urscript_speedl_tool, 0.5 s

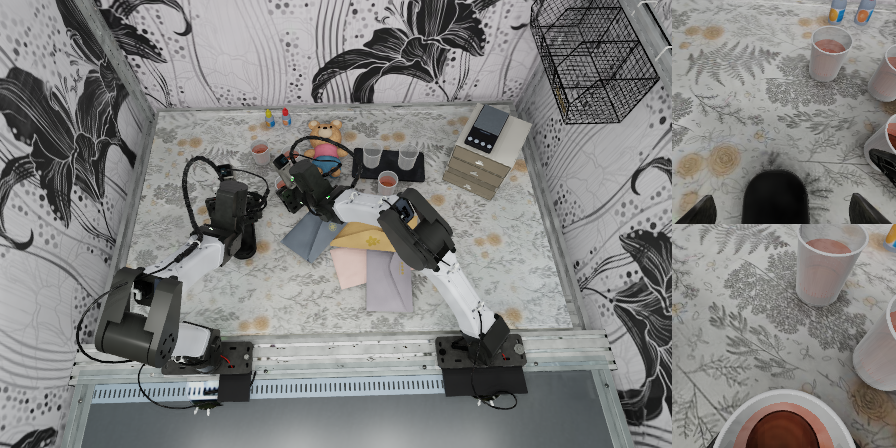R -144 960 609, -59 59 56, 69 -1 73, 50. L -252 882 528, -14 59 79, 99 0 17, 76. Camera 995, 0 89 46, 100 0 0

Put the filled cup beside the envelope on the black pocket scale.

speedl(in_tool([0.046, 0.020, -0.104, -0.02, -0.02, 0.02]), a=5) # right
rq_move(124) # right
speedl(in_tool([0.000, 0.000, 0.000, 0.00, 0.00, 0.00]), a=5) # left
rq_move(46) # left
